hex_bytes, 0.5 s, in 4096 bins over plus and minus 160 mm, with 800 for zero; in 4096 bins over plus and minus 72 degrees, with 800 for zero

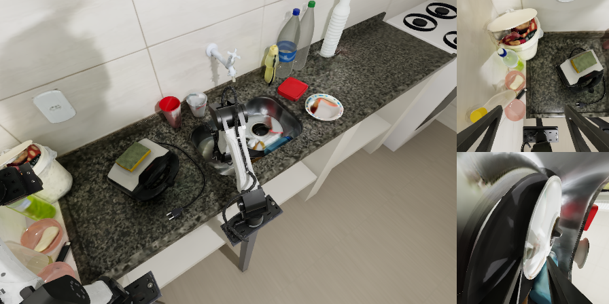R 69 931 704, 59 48 64, 31 -88 37, 36. L -501 516 254, -27 86 42, 84 -1 55, 94. Camera 967, -1 82 57, 100 1 0

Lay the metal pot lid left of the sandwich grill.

7F48DD7AC7EA7FF7F2DD1800800800800800800013
